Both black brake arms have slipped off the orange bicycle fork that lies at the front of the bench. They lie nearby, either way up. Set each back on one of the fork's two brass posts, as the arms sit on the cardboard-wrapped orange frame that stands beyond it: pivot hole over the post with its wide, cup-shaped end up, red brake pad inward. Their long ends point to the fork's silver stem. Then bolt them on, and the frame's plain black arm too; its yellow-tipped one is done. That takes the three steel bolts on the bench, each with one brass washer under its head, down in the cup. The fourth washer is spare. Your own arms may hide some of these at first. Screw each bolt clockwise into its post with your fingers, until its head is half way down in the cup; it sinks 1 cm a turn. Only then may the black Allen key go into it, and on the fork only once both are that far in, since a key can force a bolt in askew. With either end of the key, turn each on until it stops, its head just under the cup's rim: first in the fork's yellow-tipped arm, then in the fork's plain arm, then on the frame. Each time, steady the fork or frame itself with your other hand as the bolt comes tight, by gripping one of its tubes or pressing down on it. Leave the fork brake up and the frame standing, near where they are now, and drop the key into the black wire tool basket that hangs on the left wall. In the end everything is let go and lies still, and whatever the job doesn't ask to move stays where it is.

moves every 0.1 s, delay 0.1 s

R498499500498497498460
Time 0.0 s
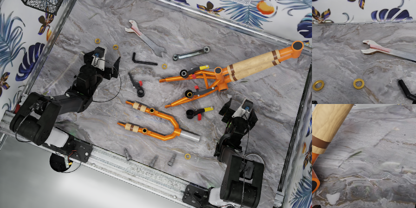C576 R591781318540541582590501455095 L455770368532533589594503465094

R496499500497493497460
R491497500494487494460
R487494500493481491473
R485490500492477489482
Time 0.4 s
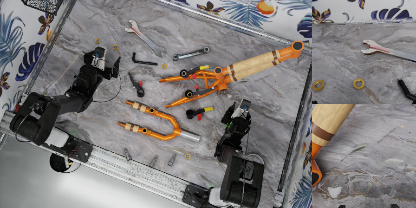C576 R590782318536544582592496462040 L455770368532533589594503465094

R483491500491475488495
R481493500489474488500
R480494502489474489500
R481493502489473489500
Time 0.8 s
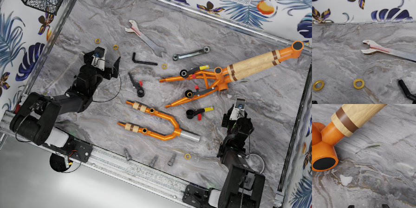C576 R586781317523549584597483483029 L455770368532533589594503465094

R481493501489473489500
R481494499489473489500
R480494498489473489500
R480495497489473489500
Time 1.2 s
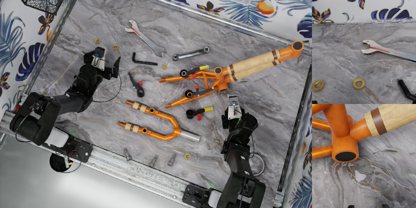C576 R582779317509557582596472509029 L455770368532533589594503465094

R480494496489473489500
R481494496489473489500
R481493495489473489500
R480494494489473489500
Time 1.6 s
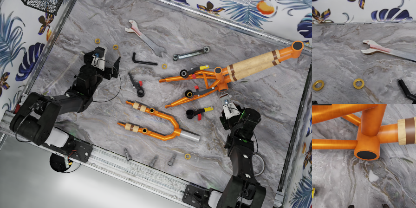C576 R578778317498565576588465532029 L455770368532533589594503465094

R479495493488473490500
R479496492487473490500
R477497493487473491500
R476500491486473491500
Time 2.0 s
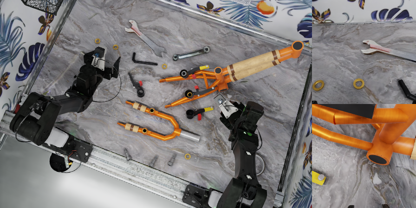C576 R576775317491573568573459554029 L455770368532533589594503465094

R476504489485473491500
R476503488485473491500
R478502488485474491500
R480502488485474490500
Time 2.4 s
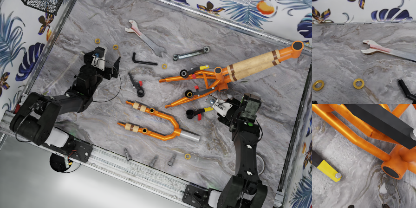C576 R570774317484581556552459575029 L455770368532533589594503465094

R482502487484475490500
R483503486484475489500
R483502485484475489500
R483502484483475489500
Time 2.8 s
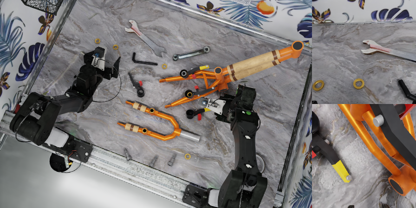C576 R565773317481589541525464590029 L455770368532533589594503465094

R484501484483475489500
R485501484483475489500
R486501482483476489500
R487506483484479490500
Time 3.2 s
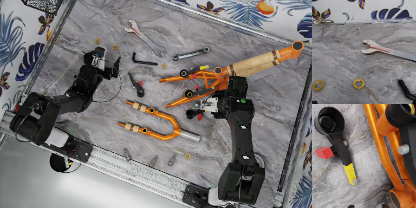C576 R560772317484595527498473596029 L455770368532533589594503465094

R489512483485481491500
R492516485488487494500
R495516487491492496500
R497513490494496498500
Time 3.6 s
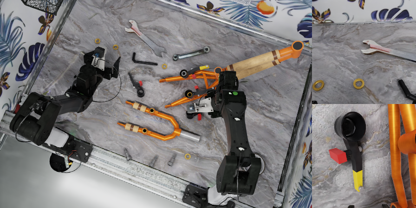C576 R557774316489598516481482596029 L455770368532533589594503465094

R497512491495497499500
R496515491495498500500
R495516491494498500500
R495517491494498500500
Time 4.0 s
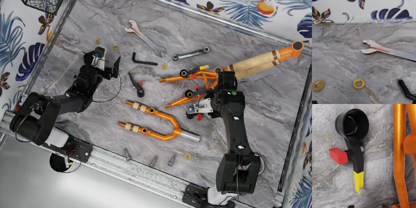C576 R558776316490598515479483596029 L455770368532533589594503465094

R495514492495498500500
R495511491495498500500
R496508491495498500500
R496507490495498500500
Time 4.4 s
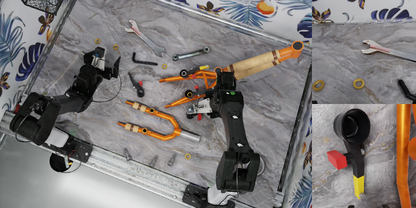C576 R557779316490598515479483596029 L455770368532533589594503465094

R496507489494498500500
R496507489494498500500
R496507489494499500500
R496507489494499501500
R496507489494499501500
R495507489494499501500
R495507489494499501500
R495507489494499501500
R496507489494499501500
R496507489494498501500
R496506489495499501500
R496505490495499501500
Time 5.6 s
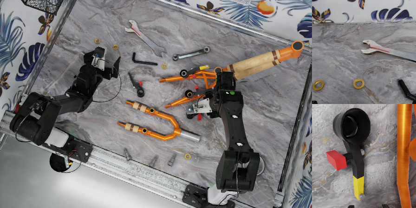C576 R557779316490598515478483596029 L455770368532533589594503465094

R496505490495499501500
R496504491495499501500
R496504491495499501500
R496504491495499501500
R496504491496499501500
R496503491496499501500
R496503492496499501500
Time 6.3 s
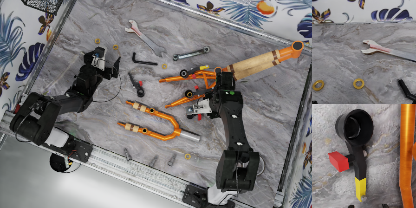C576 R557780316490599514478484596029 L455770368532533589594503465094

R497503492496499501500
R497503492496499501500
R497503493497499501500
R497502493497499500500
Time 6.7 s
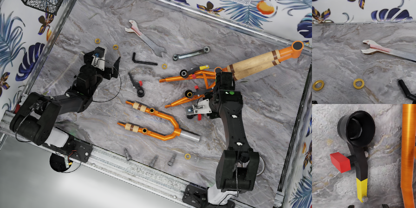C576 R557780315490599513478485596029 L455770368532533589594503465094

R497502494497499500500
R497502494497499501500
R498502494497499501500
R499502494497500500500
R499502494
R499502494
R499502494
R499502494
R499502494
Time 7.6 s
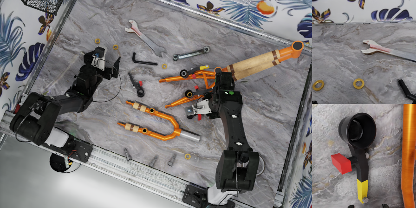C576 R557780315490599513477485596029 L455770368532533589594503465094

R499502496
R499502497
R499502498
R500502498
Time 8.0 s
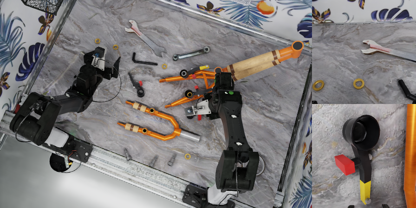C576 R556780314490599511477487596029 L455770368532533589594503465094

R500502498
R499506499
R498511499
R497519500
R497521503
R497520506502502500500
R499512507503502500500
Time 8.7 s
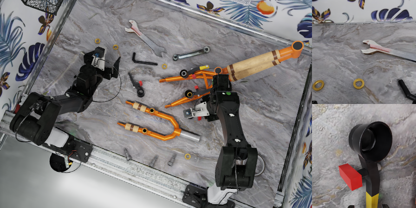C576 R555785313490599508476490597029 L455770368532533589594503465094

R499509508503502500500
R499508508503502500500
R499510506
R499511504
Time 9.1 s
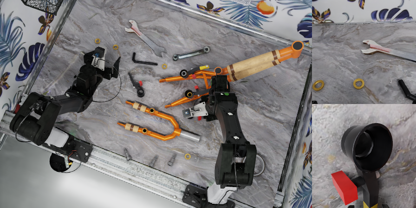C576 R555789314490599509477488597029 L455770368532533589594503465094

R499510504
R499510505
R499508505
R499506505
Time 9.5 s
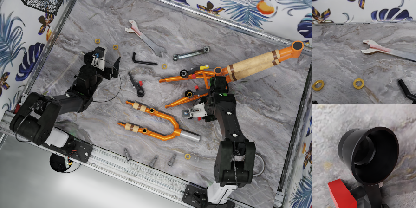C576 R555792314490599509477488597029 L455770368532533589594503465094

R500503504
R500502503
R500501502
R500501502
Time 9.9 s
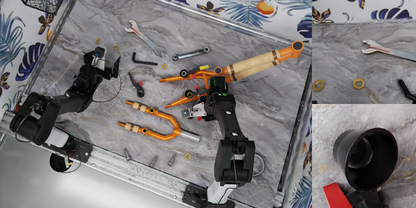C576 R554792315490599510477488597029 L455770368532533589594503465094

R500501502
R500501502
R500501502
R500501502
R500501502
R500501502
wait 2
R500500501500500500492
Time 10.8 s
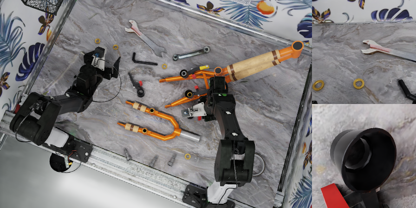C576 R554793315490599511478487597029 L455770368532533589594503465094

R500500501500500500492
R500500500500500500485
R500500500500500500487
R500500500500500500489
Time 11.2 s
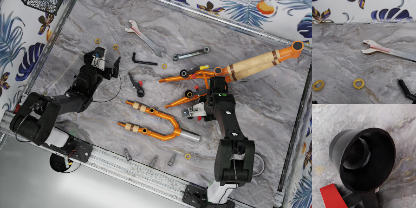C576 R554793315490599511478487597017 L455770368532533589594503465094

R500500500500500500493
R500500500500500500493
R500500500500500500493
hold
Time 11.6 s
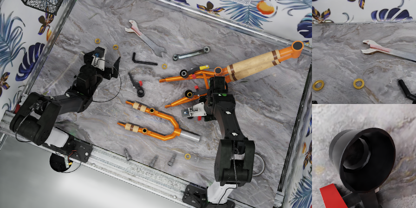C576 R554793315490599511479487597016 L455770368532533589594503465094

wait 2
R500494500
R500488500
R501484497500505500490
R502481494500510500490
R504481490501518500490
R504481487502523500490
R505484484502527500490
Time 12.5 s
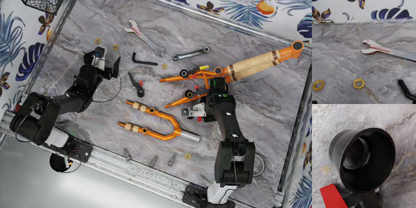C576 R555792312491599509489490599016 L455770368532533589594503465094

R505486487503529500490
R506487489504530500490
R506487491504530500490
R506487492505530500490
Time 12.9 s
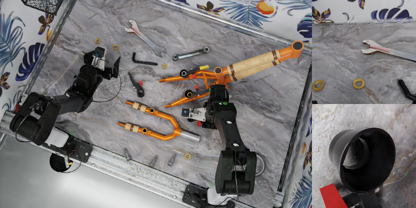C576 R556791305495599509516492598016 L455770368532533589594503465094

R506487492505530500490
R506488491505530500490
R506488492505530500490
R506489492505530499490
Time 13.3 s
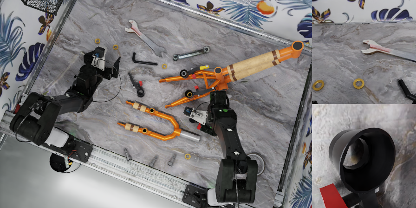C576 R558791300498600510543492590016 L455770368532533589594503465094

R506489493505530499490
R505491495506526499490
R504493497506522500490
R503495501506515500490
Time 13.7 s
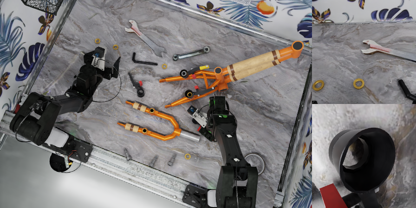C576 R559791295502600509565491575016 L455770368532533589594503465094

R502497505506510500490
R502496508506506500490
R502497509506503500490
R501500507505502499490
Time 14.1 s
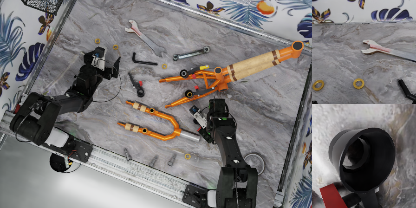C576 R560792294503599510572490568016 L455770368532533589594503465094

R501501506504501499490
R501501504503501499490
R502500502
hold
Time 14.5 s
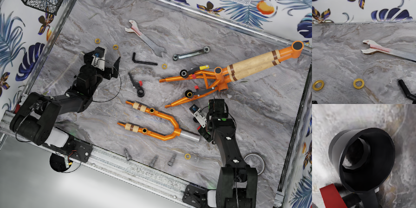C576 R559793295503599513573488567016 L455770368532533589594503465094

hold
hold
R501500500501500500514
R501500500501500500511
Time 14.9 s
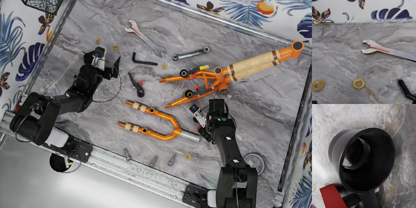C576 R559793296504599514573488567016 L455770368532533589594503465094

R501499500501500500508
R499500498
R499500497
R499500497
R499496496
R499492496
R499485496499500503500
R500477496499500504500
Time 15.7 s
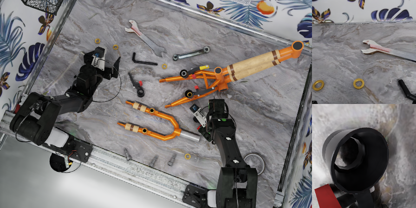C576 R560793296505599514573487567027 L455770368532533589594503465094

R502475499499501511500
R504474505499501516500
R506478507498501521500
R503482506497499524500
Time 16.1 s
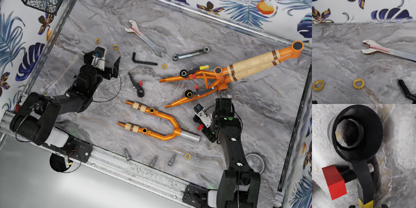C576 R562788294497599510576496565027 L455770368532533589594503465094

R500487503495498526500
R499488502495498527500
R498486502496498526500
R497485502497498525500
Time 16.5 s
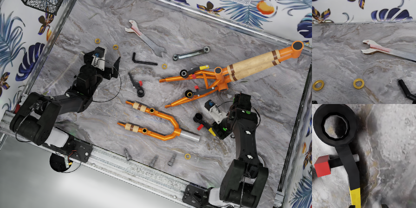C576 R566787295476597505577516562027 L455770368532533589594503465094

R495485502498497521500
R496485501498498521500
R497485501497498521500
R499486502497499520500
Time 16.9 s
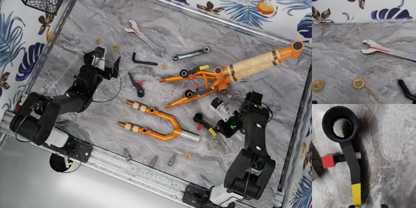C576 R567785295461592501573531561027 L455770368532533589594503465094

R497487501499499515500
R494488500500499510500
R493488500501499507500
R495489502502499506500
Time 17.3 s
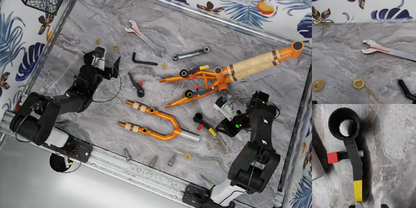C576 R567785295449586497569542559027 L455770368532533589594503465094

R497489503502500505500
R497490503502500504500
R497490503502500504500
R497490503502500504500
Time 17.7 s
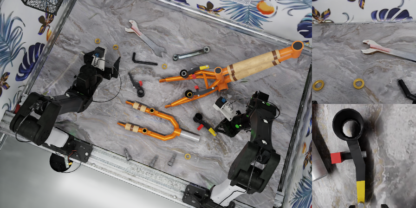C576 R567784295448586497568543559027 L455770368532533589594503465094

R498490503502500504500
R498490503502500504500
R498490503502500504500
R497490503502500504500
R497490503502500504500
R498492503501500503500
R499492503
R500493503
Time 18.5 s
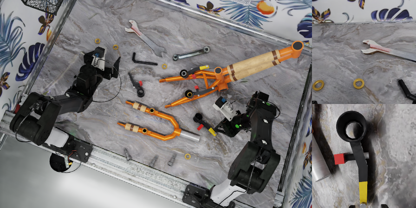C576 R566784295447585497567544559027 L455770368532533589594503465094

R499494503
R499494502
R499494502
R499494502
R499494502
R499494502
R500495502
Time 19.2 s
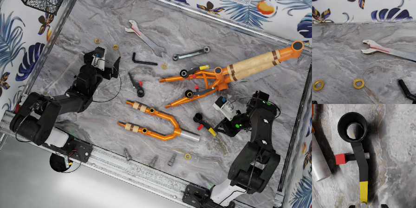C576 R566783295447585497567544559027 L455770368532533589594503465094

R500497502
hold
hold
hold
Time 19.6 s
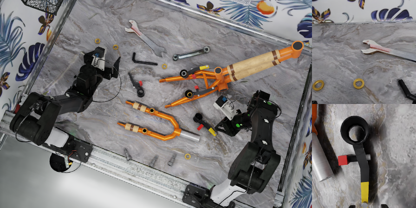C576 R566782295446584498567544560027 L455770368532533589594503465094

R498503500
R495507500
R491513500
R488518499
R487520499
R490515501
R492514502
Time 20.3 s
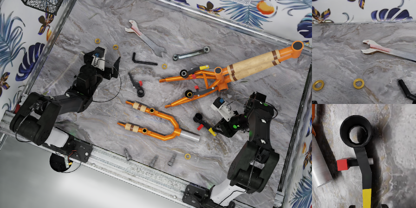C576 R564785295445584498566545560027 L455770368532533589594503465094

R492514501
R491515500
R491514500
R491513500
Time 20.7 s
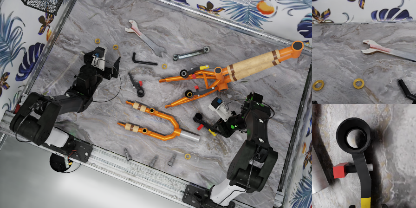C576 R563787295446584499567544560027 L455770368532533589594503465094

R491513500
R492513499
R494511499
R495508499
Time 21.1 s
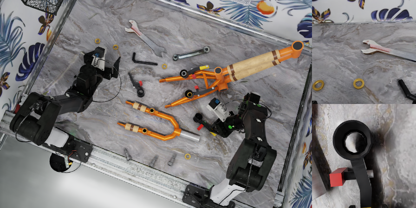C576 R561790296446584499567544560027 L455770368532533589594503465094

R496507499
R495506499
R495506498
R495506498
R496506498
R496506498
R496506498
R495506498
R495506498
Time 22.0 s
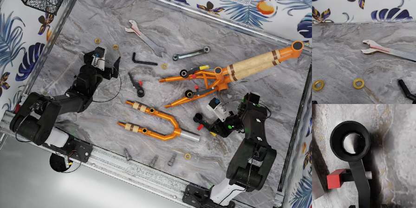C576 R561790296446584499567544560027 L455770368532533589594503465094

R496505498
R497504499
R497504498
R497504498
R497504498
R497504498
R497504499
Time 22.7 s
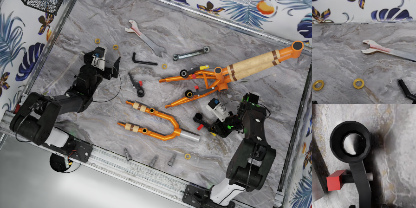C576 R561791296446584499567544560027 L455770368532533589594503465094

R498503499
R499502500
R499502500
R499502500
hold
R499502500
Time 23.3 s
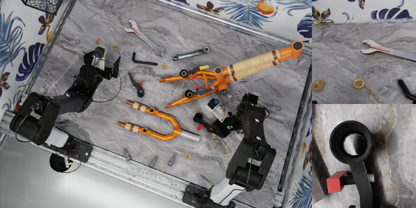C576 R560791295446584499567544559027 L455770368532533589594503465094

R500502500
R500502500
hold
R500502499
hold
R500502499500499500491
R500502499500499500491
R500501499500499500485
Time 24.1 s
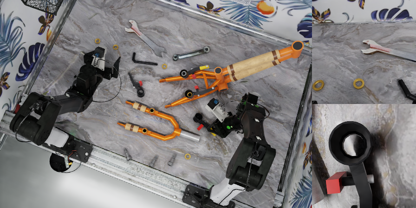C576 R560791295445584499567545559021 L455770368532533589594503465094

R500500500500499500487
R500500500500499500490
R500500499500499500491
R501500499500499499495
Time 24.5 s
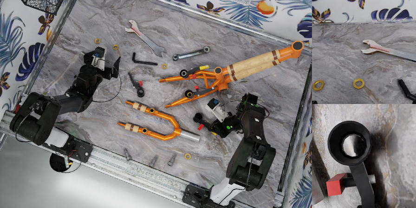C576 R560792295445584499567545559011 L455770368532533589594503465094

R500500499500499499495
R501500499500499499495
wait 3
R501493499
R501485499
R498472500501498499490
R495460502503498498490
R484455508509495496490
R474456511513493494490
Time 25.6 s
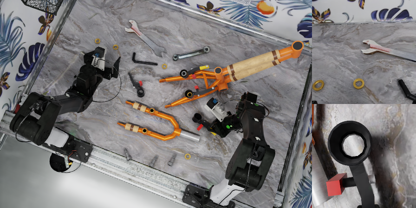C576 R558787295445583497566545560011 L455770368532533589594503465094

R475466510511494495490
R473474511512495494490
R472479513514496493490
R471480515515495493490
